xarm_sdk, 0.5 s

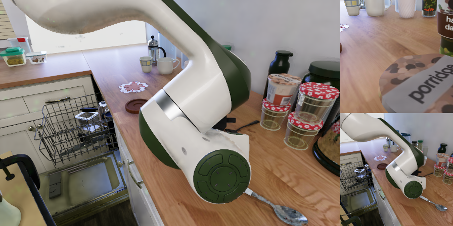R 501 -296 35, 65 56 -51, 65 -76 -1, 67. Camera 129 -542 384, 62 59 -51, 68 -73 -2
arm.set_servo_cartesian([500.6, -295.9, 35.2, -179.3, -59.6, 39.9])
arm.set_gripper_position(684)

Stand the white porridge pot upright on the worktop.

arm.set_servo_cartesian([503.6, -298.5, 34.2, -180.6, -59.7, 40.5])
arm.set_gripper_position(620)
